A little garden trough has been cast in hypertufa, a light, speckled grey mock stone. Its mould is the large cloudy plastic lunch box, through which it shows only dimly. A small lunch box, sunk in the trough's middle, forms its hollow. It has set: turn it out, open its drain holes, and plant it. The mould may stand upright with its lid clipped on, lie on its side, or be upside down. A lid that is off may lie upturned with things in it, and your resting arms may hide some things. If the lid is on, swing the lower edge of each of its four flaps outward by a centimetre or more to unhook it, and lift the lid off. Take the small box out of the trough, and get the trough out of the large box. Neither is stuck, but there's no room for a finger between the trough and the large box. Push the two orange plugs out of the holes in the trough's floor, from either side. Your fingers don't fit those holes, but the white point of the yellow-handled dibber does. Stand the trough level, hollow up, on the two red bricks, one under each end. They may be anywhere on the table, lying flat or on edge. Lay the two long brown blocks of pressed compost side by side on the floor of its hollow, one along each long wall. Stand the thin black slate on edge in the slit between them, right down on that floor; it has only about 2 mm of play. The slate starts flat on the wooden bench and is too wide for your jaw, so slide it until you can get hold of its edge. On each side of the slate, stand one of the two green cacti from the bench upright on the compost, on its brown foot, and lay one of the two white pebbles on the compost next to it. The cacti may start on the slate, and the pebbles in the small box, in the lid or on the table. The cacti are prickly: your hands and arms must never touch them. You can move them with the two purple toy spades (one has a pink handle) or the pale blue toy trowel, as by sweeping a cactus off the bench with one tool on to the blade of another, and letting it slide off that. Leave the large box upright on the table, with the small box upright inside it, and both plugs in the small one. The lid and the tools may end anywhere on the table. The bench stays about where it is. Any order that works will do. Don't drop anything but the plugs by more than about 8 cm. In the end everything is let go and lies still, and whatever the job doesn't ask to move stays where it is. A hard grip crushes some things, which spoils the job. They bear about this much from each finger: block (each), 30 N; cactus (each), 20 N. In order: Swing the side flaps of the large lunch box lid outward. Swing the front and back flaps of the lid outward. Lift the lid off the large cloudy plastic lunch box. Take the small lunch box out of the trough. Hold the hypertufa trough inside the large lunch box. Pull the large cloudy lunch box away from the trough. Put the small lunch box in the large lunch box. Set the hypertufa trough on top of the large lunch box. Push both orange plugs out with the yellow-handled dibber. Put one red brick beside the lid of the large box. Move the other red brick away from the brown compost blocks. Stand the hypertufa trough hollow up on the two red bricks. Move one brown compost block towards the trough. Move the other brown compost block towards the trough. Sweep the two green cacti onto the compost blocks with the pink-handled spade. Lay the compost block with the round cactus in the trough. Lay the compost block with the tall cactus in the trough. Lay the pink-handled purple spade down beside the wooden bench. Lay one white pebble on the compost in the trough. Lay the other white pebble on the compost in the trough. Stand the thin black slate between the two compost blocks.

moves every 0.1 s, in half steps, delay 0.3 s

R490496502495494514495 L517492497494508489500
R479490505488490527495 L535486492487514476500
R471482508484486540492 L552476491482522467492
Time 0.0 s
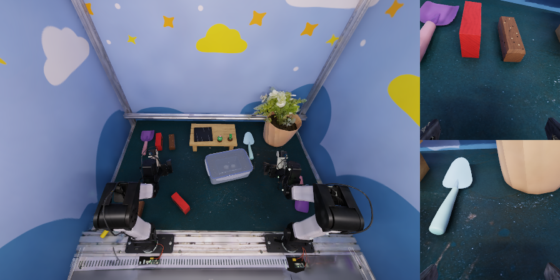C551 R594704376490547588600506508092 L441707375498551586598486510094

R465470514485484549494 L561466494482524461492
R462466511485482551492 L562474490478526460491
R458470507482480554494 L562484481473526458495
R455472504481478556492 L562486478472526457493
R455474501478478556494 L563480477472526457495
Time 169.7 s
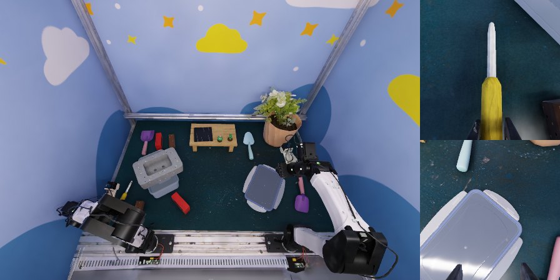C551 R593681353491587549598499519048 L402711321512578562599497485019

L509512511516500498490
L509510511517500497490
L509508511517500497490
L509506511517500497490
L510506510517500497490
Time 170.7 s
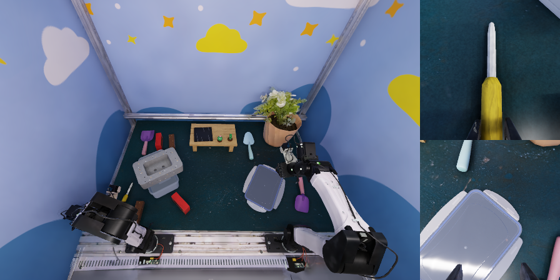C551 R593681353491587549598499519048 L400717322510576564599499486020

L514500505511500494500
L511496505510500495500
L507494507508500497500
L503494506507500498500
L500496503
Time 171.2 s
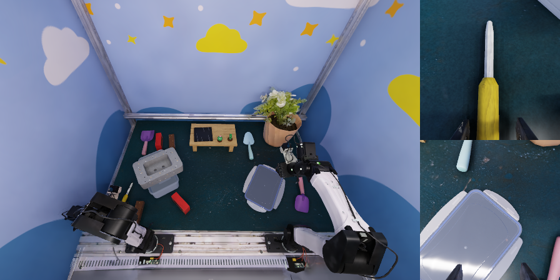C551 R593681353491587549598499519048 L401717322511574566599498486040

hold
hold
hold
hold
L504466498
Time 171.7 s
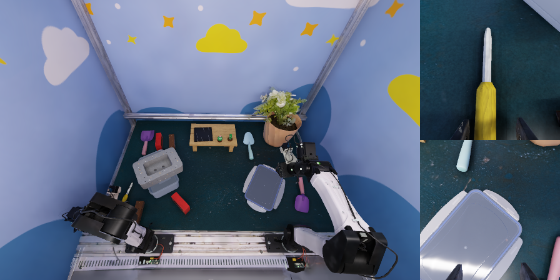C551 R593681353491587549598499519048 L402716323511572568599498486040

L507432498
L517396499494490500500
L527376501487480499500
L549376497480468489500
L565384492474462481500
L573392486470454477506
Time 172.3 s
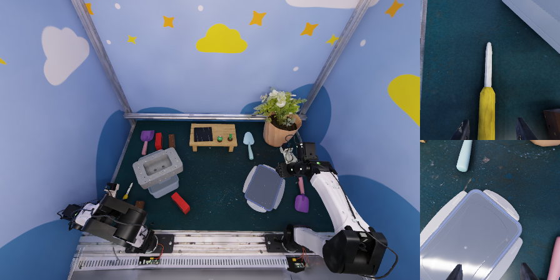C551 R593681353491587549598499519048 L402703323505572570599503490040

L574398482470450477506
L580406479468446478506
L581412475468442481500
L580438473468442484500
L568460471471440490500
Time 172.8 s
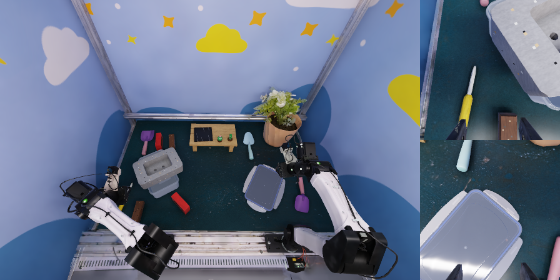C551 R593681353491587549598499519048 L417678326499578563600497505047

L550478470474438495500
L540496475479436499505
L536504482483436503505
L535510489489436506500
L528518496492436509500
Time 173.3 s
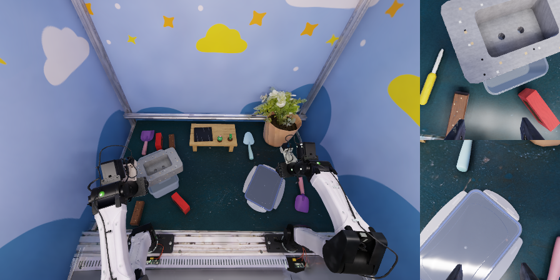C551 R593681353491587549598499519048 L439670323500587548597489520050

L526524502497436509500
L527530506500438508500
L530542506500442508500
L533548506500446506500
L534550510503450506500
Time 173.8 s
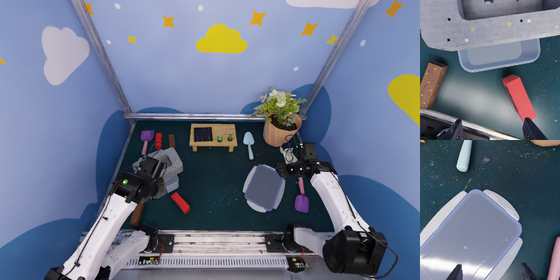C551 R593681353491587549598499519048 L454677321493594534591492541053

L540550516504456504500
L542546517507460504500
L539542517509464503500
L529532516509470503500
L520528514510476501500
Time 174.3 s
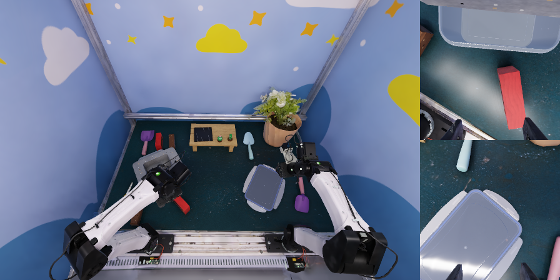C551 R593681353491587549598499519048 L465690320484597520579500561053

L513524512510482501500
L510522510509488503500
L507518510507490504500
L507514510507494504500
L504514507506494505500
